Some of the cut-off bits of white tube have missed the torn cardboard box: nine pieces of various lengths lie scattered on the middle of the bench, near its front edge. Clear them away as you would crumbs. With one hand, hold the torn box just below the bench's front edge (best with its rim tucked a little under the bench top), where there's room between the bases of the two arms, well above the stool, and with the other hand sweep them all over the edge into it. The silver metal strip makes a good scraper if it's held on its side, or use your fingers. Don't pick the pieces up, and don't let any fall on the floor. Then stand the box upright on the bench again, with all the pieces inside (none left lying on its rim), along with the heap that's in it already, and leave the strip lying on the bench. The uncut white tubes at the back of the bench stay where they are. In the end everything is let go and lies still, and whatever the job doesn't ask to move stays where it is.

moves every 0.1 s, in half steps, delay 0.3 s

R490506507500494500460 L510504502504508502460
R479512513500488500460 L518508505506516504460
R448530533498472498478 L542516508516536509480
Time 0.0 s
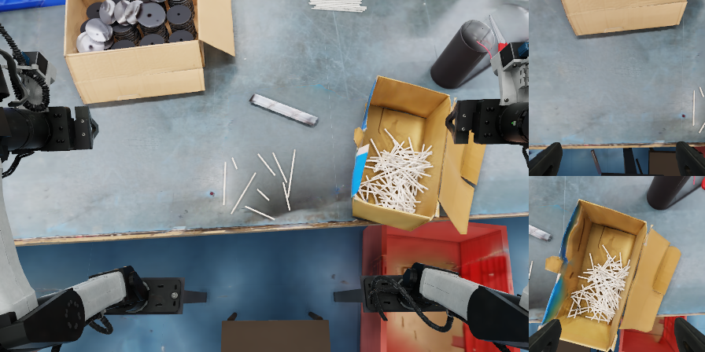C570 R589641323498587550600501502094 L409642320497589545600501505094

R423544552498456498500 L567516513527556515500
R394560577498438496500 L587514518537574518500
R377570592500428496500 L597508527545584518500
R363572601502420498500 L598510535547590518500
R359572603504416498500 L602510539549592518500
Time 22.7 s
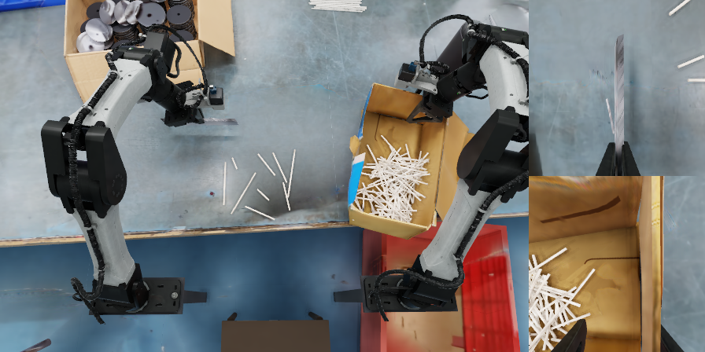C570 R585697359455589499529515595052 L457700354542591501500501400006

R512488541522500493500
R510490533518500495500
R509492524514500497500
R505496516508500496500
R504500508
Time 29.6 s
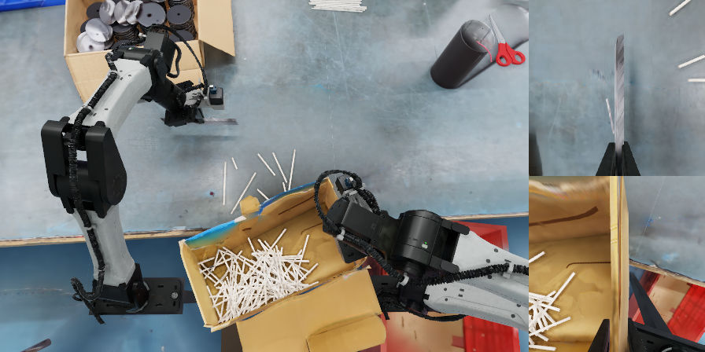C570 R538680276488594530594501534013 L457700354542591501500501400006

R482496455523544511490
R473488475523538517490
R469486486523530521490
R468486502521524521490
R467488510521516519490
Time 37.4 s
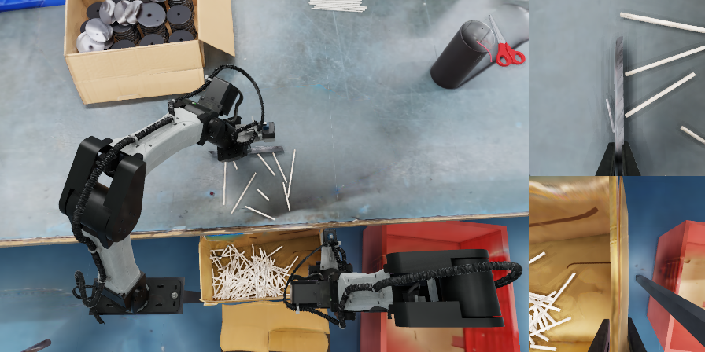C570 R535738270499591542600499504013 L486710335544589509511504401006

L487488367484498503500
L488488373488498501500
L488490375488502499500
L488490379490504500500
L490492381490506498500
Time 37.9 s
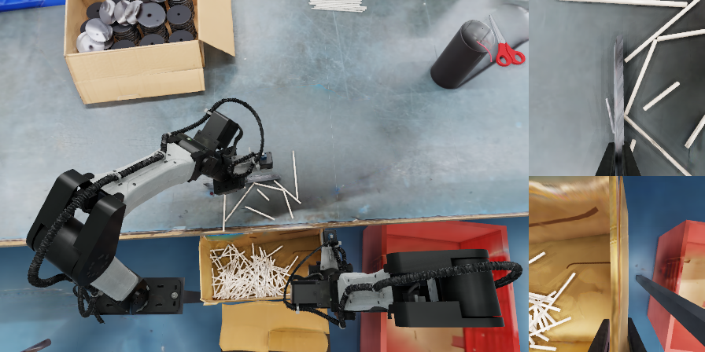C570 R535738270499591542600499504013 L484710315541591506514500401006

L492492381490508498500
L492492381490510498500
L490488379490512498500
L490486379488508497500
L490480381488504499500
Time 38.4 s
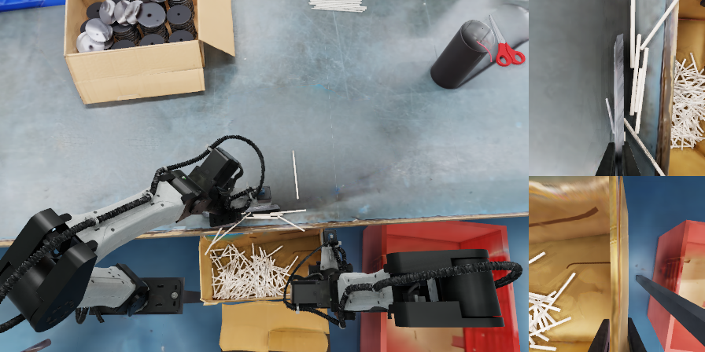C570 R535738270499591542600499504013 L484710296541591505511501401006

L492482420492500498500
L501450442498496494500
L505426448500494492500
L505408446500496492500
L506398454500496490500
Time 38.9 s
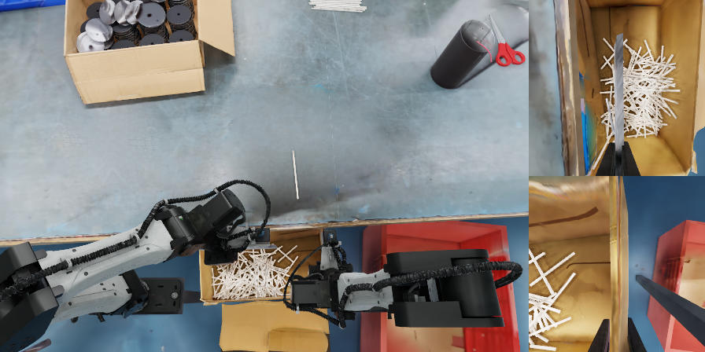C570 R535738270499591542600499504013 L482711277538592497505495400006

L507410474500494490500
L505430482500496492500
L501452488500498494500
L502462492502498492500
L508466496505500488500
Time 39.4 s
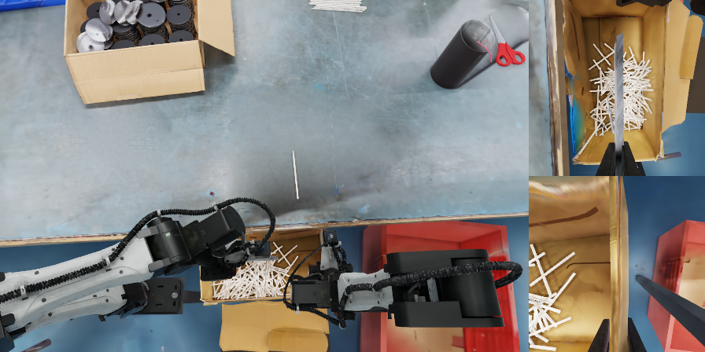C570 R535738270499591542600499504013 L482700269538592498506495400006

L512468499505500486500
L500500500500500500500
hold
hold
L504486500502500494500
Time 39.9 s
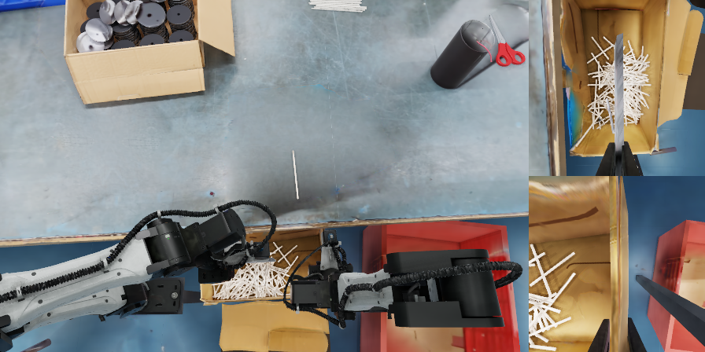C570 R535738270499591542600499504013 L481700268535594498508495400006

L506482498502500492500
L506482498502500492500
L504484498502502492500
L504488498500502494500
L502494498
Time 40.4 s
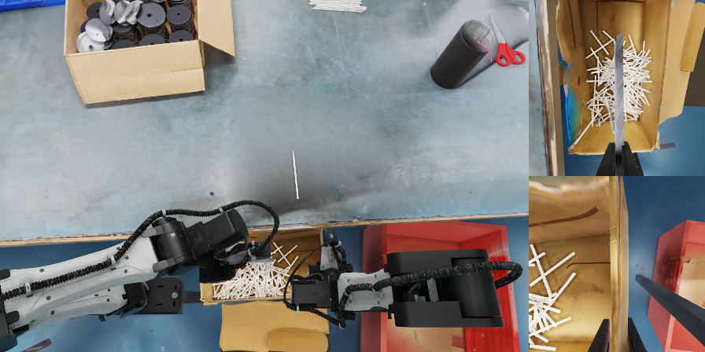C570 R535738270499591542600499504013 L480702268533594497509494401006

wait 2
L498498510
L493498524
L485496559
L480496589500504500500
L506494616502510498500
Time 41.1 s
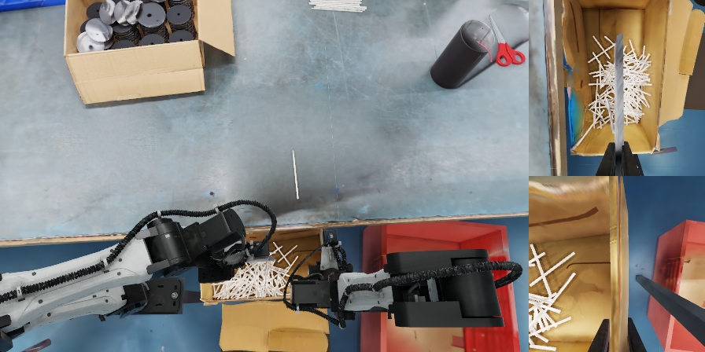C570 R535738270499591542600499504013 L480700269535594498509495401006

L538490628502518494500
L574490632504524490500
L592490633507524488500
L602492633507524484500
L603492637507520484500
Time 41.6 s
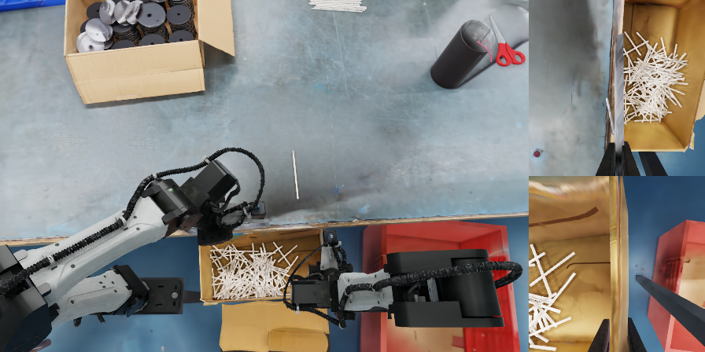C570 R535738270499591542600499504013 L480701292532595498512494401006

L601496641507518484500
L597498637505516488500
L590502629502516490500
L580508620498514494500
L563516597494514496500
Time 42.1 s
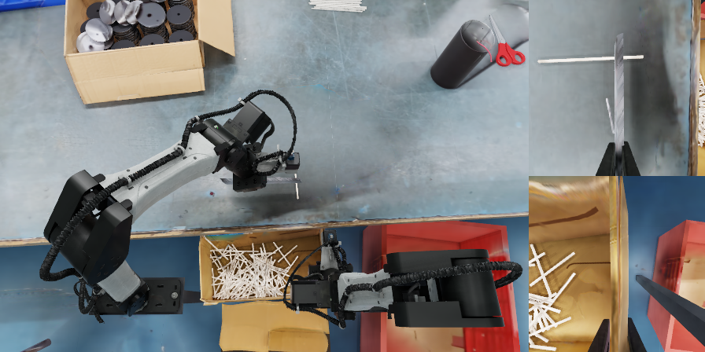C570 R535738270499591542600499504013 L501699322539592501502500400006

L550522581492512498500
L526542545490510500500
L511560519490508502500
L498568500488506503500
L498566498490504502500
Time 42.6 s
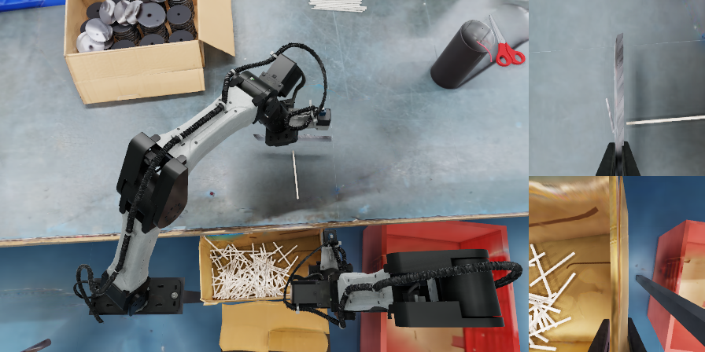C570 R535738270499591542600499504013 L517699345544590504497506400006

L498558500492504500500
L500554500494504498500
L500552502494504498500
L500552502494504498500
L500546504494504498500
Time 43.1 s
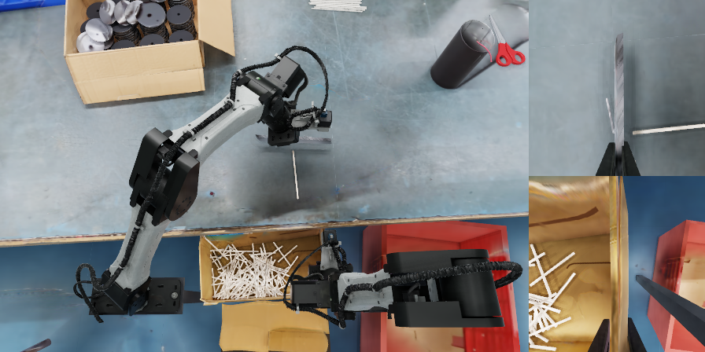C570 R535738270499591542600499504013 L517705344541591500496502400006

L500544502494504498500
L500540502494502498500
L500538502494502498500
L498538500494502498500
L498538500494502498500
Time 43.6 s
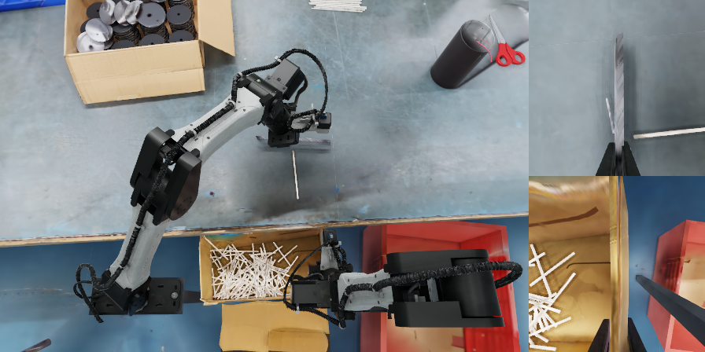C570 R535738270499591542600499504013 L517707344541591500495503400006

L496534500494502500500
L498522502
L500506502
L500506502
L500506502
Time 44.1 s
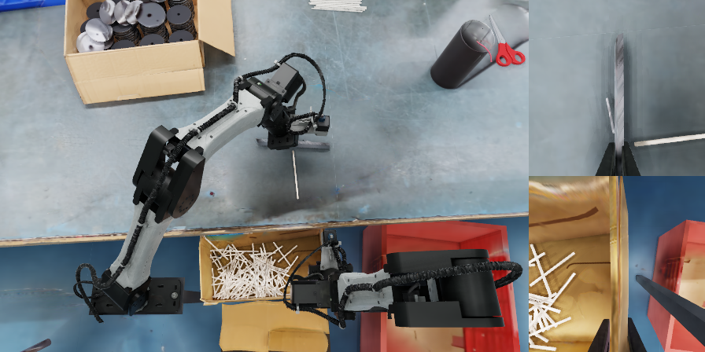C570 R535738270499591542600499504013 L517711344542591498495500400006

L500506502
L500506502
L500506502
L500506502
L500504502
L492504492500504502500
L485504481500506502500
L470502458498512502500
L453500434496518504500
L442498413492520508500
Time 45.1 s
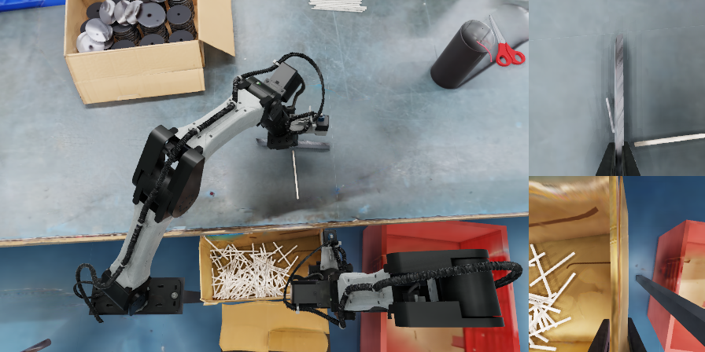C570 R535738270499591542600499504013 L517711344543590497494500400006

L429498392485518511500
L424496380481512515500
L422500370479510515500
L426498368479506515500
L428498368481502515500
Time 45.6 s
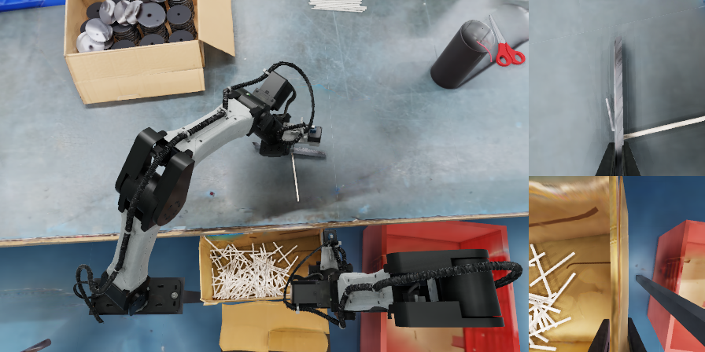C570 R535738270499591542600499504013 L512710336548588498484506402006

L432494368481498515500
L437492367483496515500
L440490369483490515500
L440490371485486513500
L442490379487480513500
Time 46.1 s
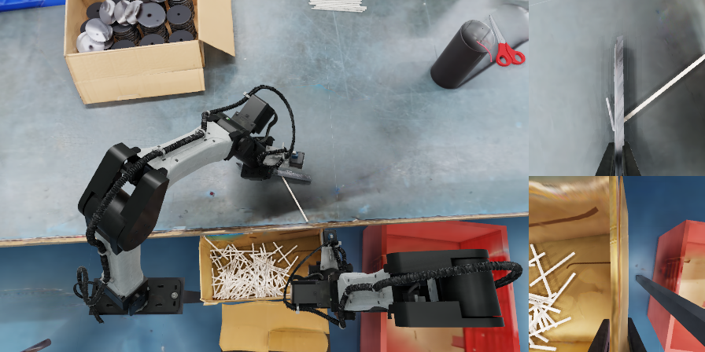C570 R535738270499591542600499504013 L502710320547588495481504402006

L446490385489476511500
L449488393491470512500
L449488399494466510500
L453488402494464508500
L459488406496464508500
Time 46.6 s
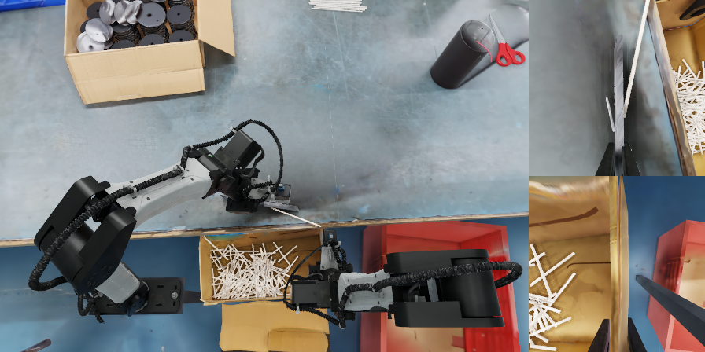C570 R535738270499591542600499504013 L494711300545589493488499401006

L470484408498470506500
L480474411500476504500
L486450421500480502500
L489422433502482500500
L488412451502482500500
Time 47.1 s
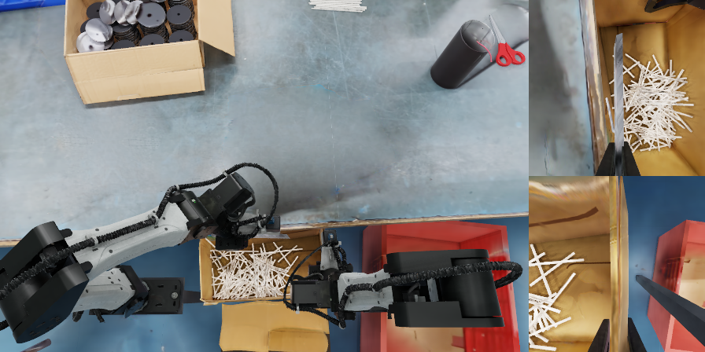C570 R535738270499591542600499504013 L488711280542591495499495400006

L486410461502484502500
L489424479502484500500
L489440487504486500500
L484458493504488500500
L488468497504490498500
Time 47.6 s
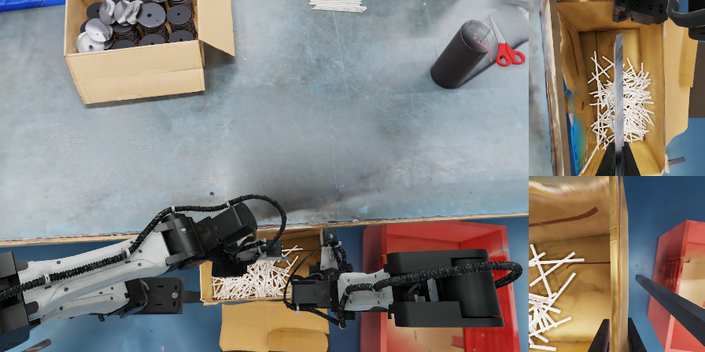C570 R535738270499591542600499504013 L489700269542591495501494400006

L494470502506490496500
L498472502506492494500
L500500500500500500500
hold
hold
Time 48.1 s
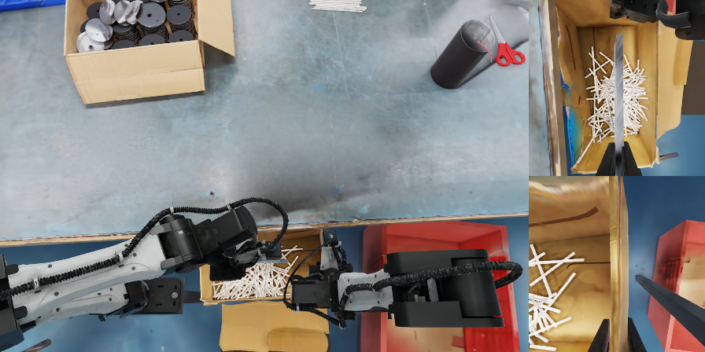C570 R535738270499591542600499504013 L487699268539592495503493400006

L504484498502500494500
L506478498504500490500
L506478500504498490500
L504480500502498492500
L502488502
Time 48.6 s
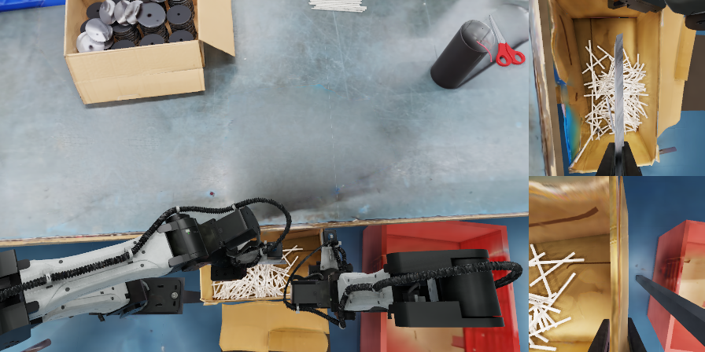C570 R535738270499591542600499504013 L487702268536593493503492400006

hold
hold
hold
L495498512
L491500526
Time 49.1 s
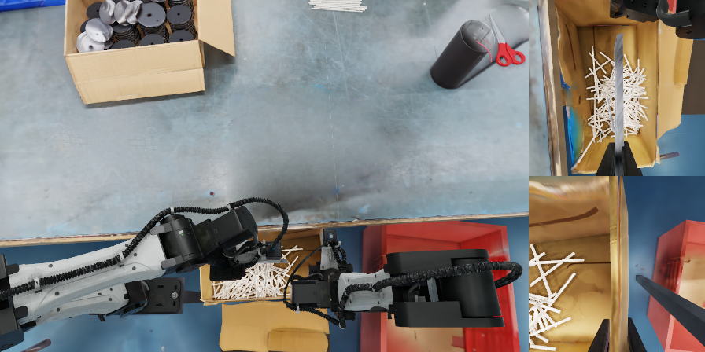C570 R535738270499591542600499504013 L487699268539592495503493400006

R500500490 L477500559502500500500
R503500480500498498490 L464500588
R504502460500496498490 L443500605516508503500
R509502448500496496490 L429502607524516503500
R515502443500498494490 L413504596534522504500
R519504443500500492490 L403504593542526504500
R519490449500504490490 L398506587548528504500
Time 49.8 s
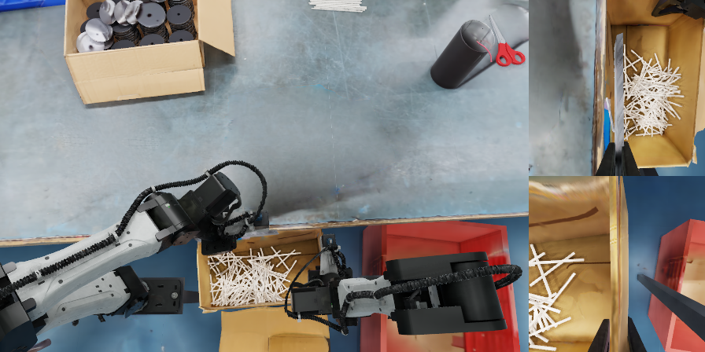C570 R534738265496591542600501509013 L479699287541591504511500401006

R518476453500504492490 L400508587552528503500
R521448471500508492490 L405508591554528503500
R523422487500508492490 L409506598556530503500
R522404497502508494490 L413502602560530501500
R522398501502506492490 L415502604560530501500
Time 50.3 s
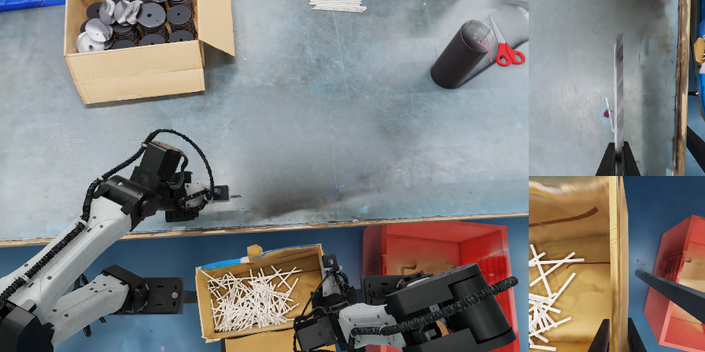C570 R536736255496591542599499513013 L457699307539588527507526404006

R530400503505504488490 L417506602558530501500
R534400508505502486490 L421504604558530501500
R534388508505502486490 L431502597556530501500
R530374509505502488490 L439500591554528501500
R528360509504502492490 L464508570544524500500
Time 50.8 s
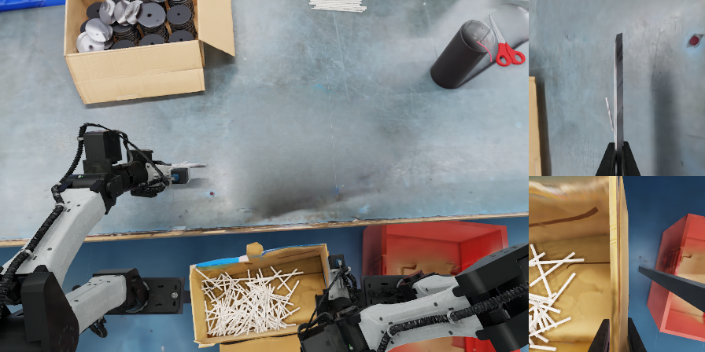C570 R535718254493591541599503510013 L436700327541575551502556417006

R529356511504502492490 L479516555536518502500
R533354520504502492490 L496520538526514501500
R535356526506500490490 L499528522518510501500
R537388568506496490490 L500532508510508498500
R537418608507490488490 L502536498504506498500
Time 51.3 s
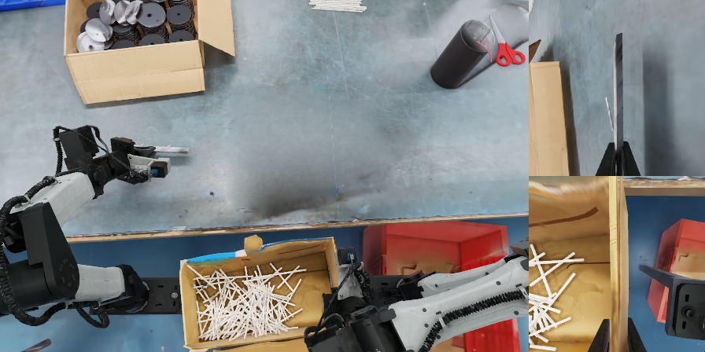C570 R534693253490591539599506510013 L427705338546564562494572430006

R539452640509482488490 L502532496
R529468644509470488490 L502530494
R511480639506458490490 L502526492
R491490636504452494490 L502522490
R475496633500446500490 L503520488
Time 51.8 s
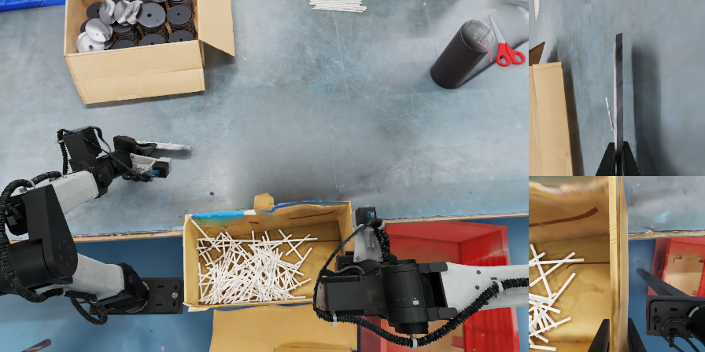C570 R542679274495591541600504503013 L427708341546561564492575434006

R461496634500444506490 L503520488
R451492640500444510490 L503520488
R445482647503446516490 L503520488
R440468659507450522490 L503518488
R440462665511452527490 L502512492
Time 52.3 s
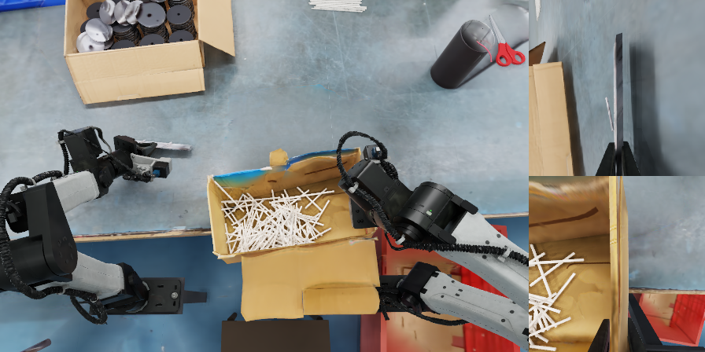C570 R549681301501593536599493514013 L427709341547561564492575435006

R448464666511452527490 L502510494
R456468662511452525490 L502510494
R472472651509444522490 L502508494
R485476639507438522490 L502508494
R500480618507430520490 L502508494
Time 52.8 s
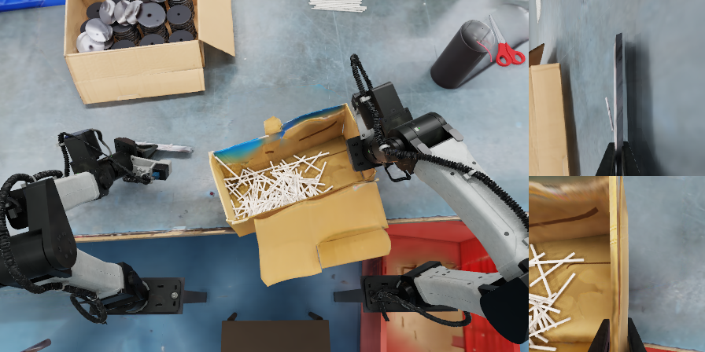C570 R549680331493594534595496530013 L427710340548560564493576435006

R509484599505424520490 L502508494
R516490573501422518490 L502508494
R519496555497420518490 L502508494
R528504537495420518490 L502508494
R537510526493422518490 L500508494
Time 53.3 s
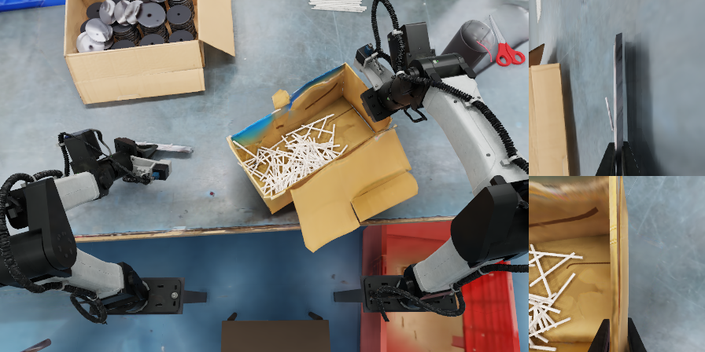C570 R558679357482593533582496556013 L427710340548560564493576435006

R543514512493428518490 L500508494
R548518500491432520490 L500506494
R549520486489438519490 L500506496
R551522481489442521490 L498506496
R539530476489450521490 L498506496
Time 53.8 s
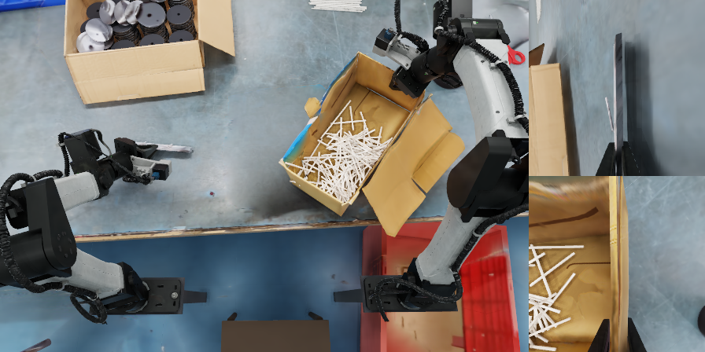C570 R575681369474593526557493582013 L427710340548560564493576435006

R529534473487458521490 L500506496
R505544474489466521490 L500506496
R491550480489474519490 L500504496
R481550483491478518490 L498504496
R479556483491482516490 L498504496
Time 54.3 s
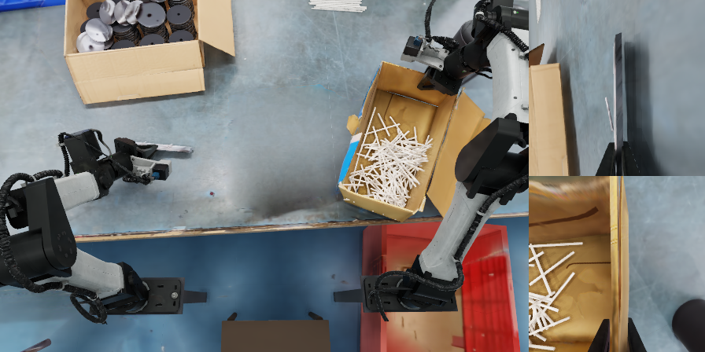C570 R590686370468593518539495592013 L427710340548560564493576435006

R481558485491484516490 L500504496
R482550491493488514490 L500504496
R484534497497488512490 L500504496
R484530497497488512490 L498504496
R484528497497490512490 L500504496
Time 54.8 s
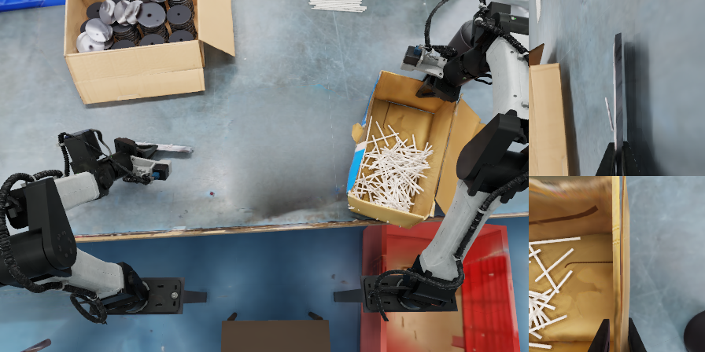C570 R590690368465593514535499594013 L427710340548560564493576435006

R484528497497490512490 L500504496
R484528499497490512490 L500504496
R486524499498490510490 L500504498
R490522498496492508490 L500504498
R492516498496494504490 L500504498
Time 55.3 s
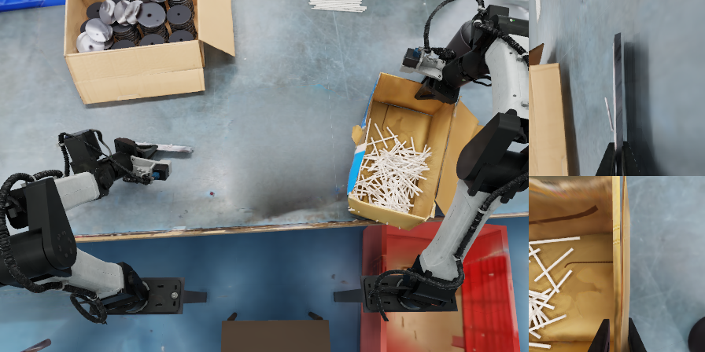C570 R589691367463592514533500594013 L427710340548560564493576435006

R490510498498494502490 L498504498
R490508498
R492508498
R492508498
R492508498
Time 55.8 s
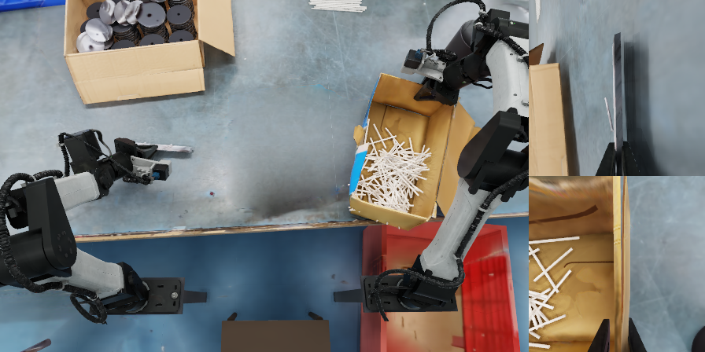C570 R590693368460591513533501594013 L427710340548560564493576435006

R494506498
R494504498
R494502498
hold
hold
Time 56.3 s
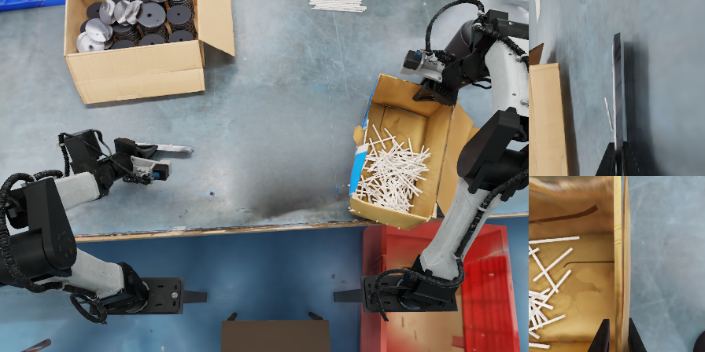C570 R589694368459591512532501595013 L427710340548560564493576435006

hold
hold
hold
R504500498500500498540 L500502498500500500515
R504500498500500498540 L500502498500500500515
R502498498498504500540 L500496502500500500510
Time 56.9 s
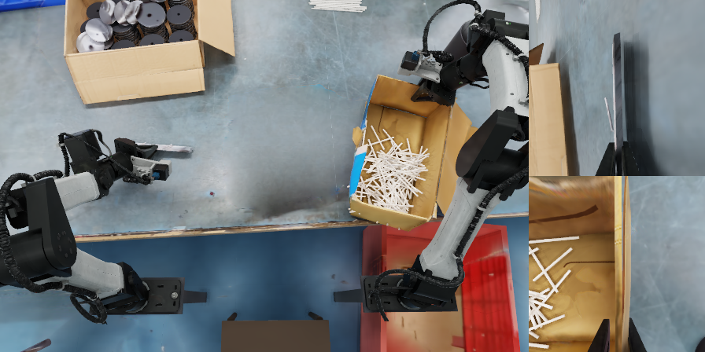C570 R588694368459591512530501595013 L427710340548560564493576435006

R498498500498506502519 L498490508
R498496500498506504512 L498490508
R498496500498506504500 L498492508
R496498500498506504500 L498492508500496496500
R498496500498506504500 L498492508500494496500
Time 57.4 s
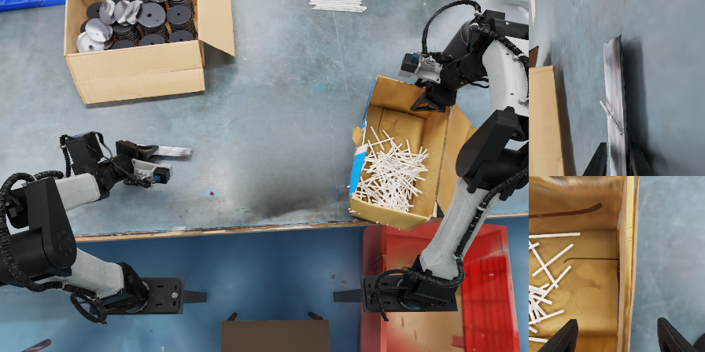C570 R589695368461591511528500596069 L427711339548561563490575435019

R498496500 L498492508500494496500
R498496500 L496490498
L493488486
R502484498504500500500 L492482464498494496500
R508472496508500500500 L489476445494494496500
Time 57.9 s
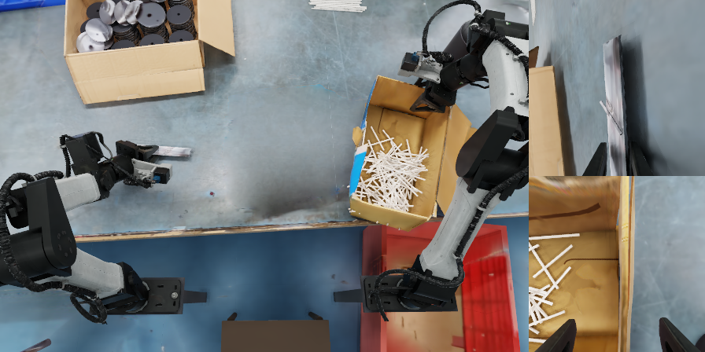C570 R589695368461591511530501595069 L427711339548561563490575435019

R520448493514500497500 L477448449480490495500
R528422491522500495500 L466418462466484496500
R535398484528498491500 L455382484456480498500
R539378476533498490500 L446354503454478500500
R532370466533496490500 L450360504456478500500
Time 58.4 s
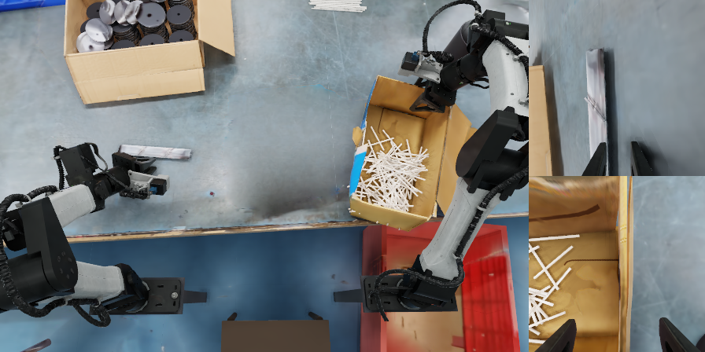C570 R590694367461591512531501595069 L425711327547569555494565424020

R524378453528494491500 L461382488456478498500
R516404451520494493500 L477420481464480496500
R510424452514494495500 L481440485472482495500
R506444464510494497500 L486450497484484495500
R501456470508494496500 L483450513496484498500
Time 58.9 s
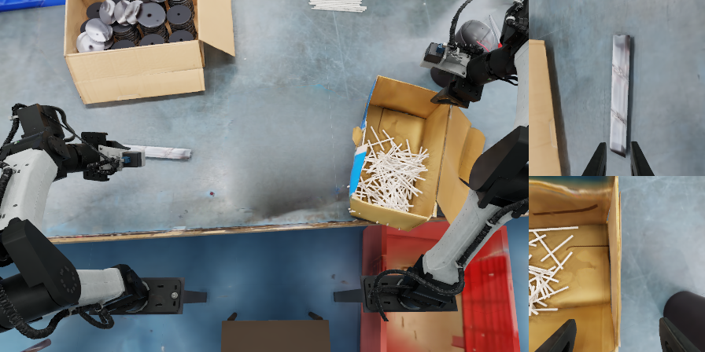C570 R596676363465590526532485593069 L417690327541584537499540409020

R499462476506494496500 L485452525506486498500
R499464478508494496500 L484454531512488501500
R499462480508496496500 L484456537516488501500
R501462482508496496500 L484456539518488501500
R501462482508496496500 L484456541520488501500
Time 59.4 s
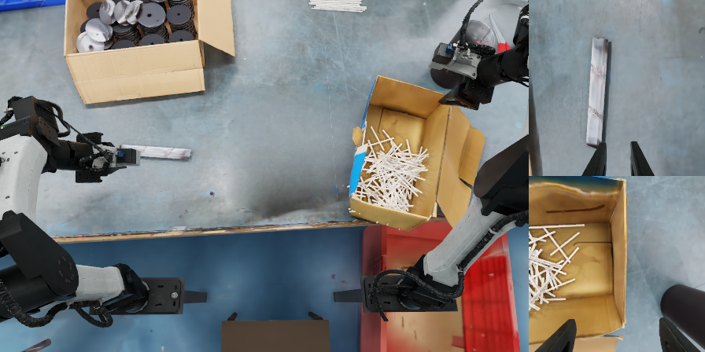C570 R597674361465590527531485594069 L417689322542588524502526404020

R501462482508496496500 L484456541520488501500
R501464486508496496500 L486460537518490501500
R500474490506498498500 L493468530516494501500
R498492494 L497476522514496501500
R500504500 L501482516512498499500
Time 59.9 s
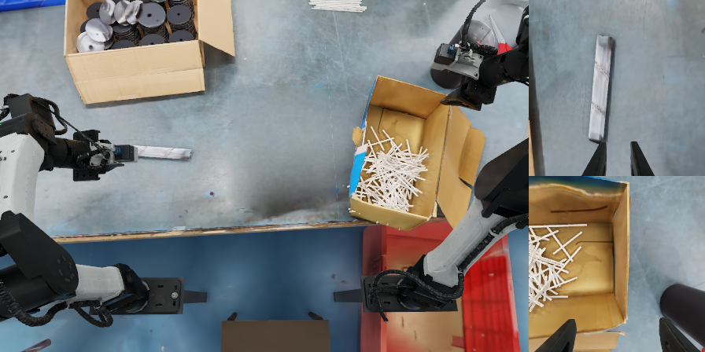C570 R597670359466589529530482594069 L415687324540587527505528404020

R500508502 L501486512510500498500
R502506502 L502490506506502498500
R502504502 L502494504
R502504502 L500498502
R502504502
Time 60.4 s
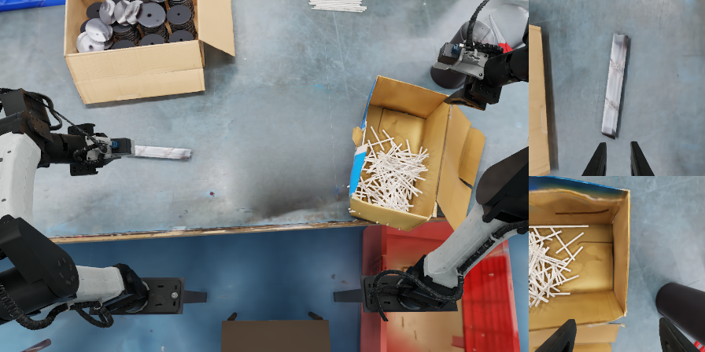C570 R597668358466589529529480594069 L415684327540586533507533406020

R500504502
R500504502
R500504502
R500504502
R500504502
R500504502
R500504502
R500504502
R500504502
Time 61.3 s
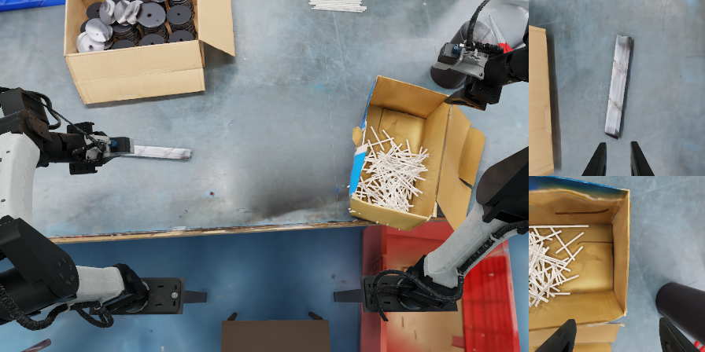C570 R597668358466589530529480594069 L414684327540585534507534406020

R500504502
R500504502
R500504502
R500504502
R500504502
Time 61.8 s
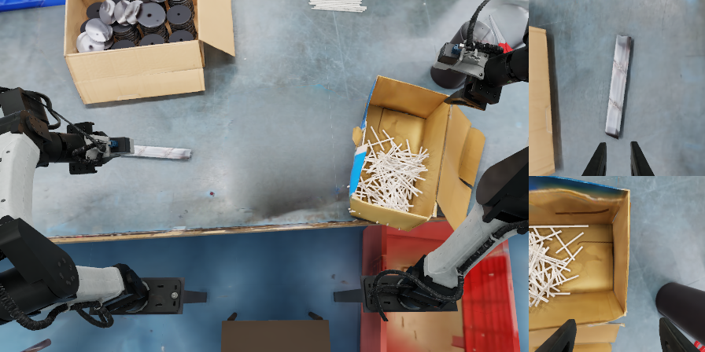C570 R597668358466589530529480594069 L414683327540585534507534406020

hold
hold
hold
hold
hold
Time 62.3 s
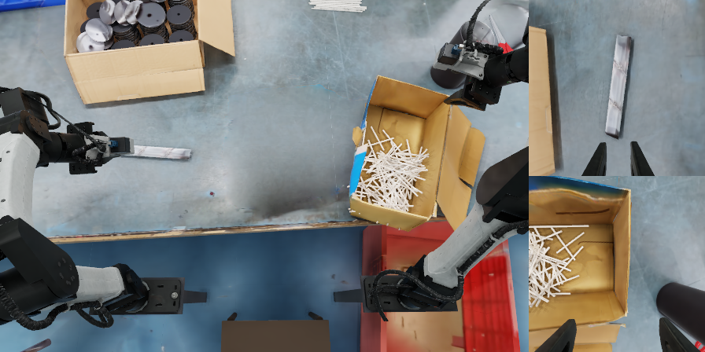C570 R597669358466589529529481594069 L414683327540585534507534406020

hold
